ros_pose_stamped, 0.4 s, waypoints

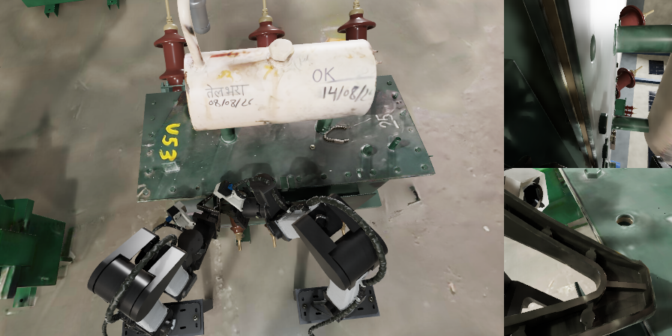R 283 61 -15, 22 86 -45, 92 -34 -21, 15. L 294 69 7, 89 -37 -28, 26 -11 96, 75. Camera 58 -22 803, 38 -2 -92, -10 -100 -1
right_pose: {position: {x: 0.2833, y: 0.0606, z: -0.0155}, orientation: {x: -0.730, y: -0.441, z: -0.372, w: 0.366}}
right_gripper: {position: 0.0153}
left_pose: {position: {x: 0.2937, y: 0.0690, z: 0.0073}, orientation: {x: 0.666, y: 0.443, z: 0.332, w: 0.500}}
left_gripper: {position: 0.0750}

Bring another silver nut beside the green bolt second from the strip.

right_pose: {position: {x: 0.2817, y: 0.0624, z: -0.0192}, orientation: {x: -0.735, y: -0.442, z: -0.371, w: 0.356}}
right_gripper: {position: 0.0102}
left_pose: {position: {x: 0.2936, y: 0.0692, z: 0.0070}, orientation: {x: 0.666, y: 0.442, z: 0.333, w: 0.500}}
